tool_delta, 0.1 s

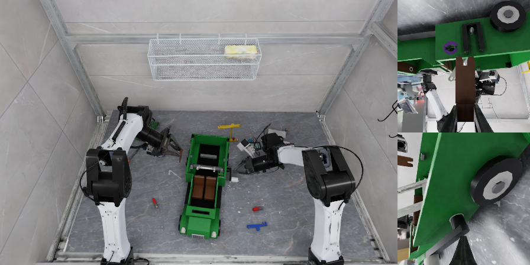R 147 849 487, -88 48 -2, 44 82 38, 0. L -79 729 500, 78 62 -12, 22 -8 97, 21. Camera 899, 0 78 63, 100 0 0

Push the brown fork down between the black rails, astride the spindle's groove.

R500500500 L494512494497490493479
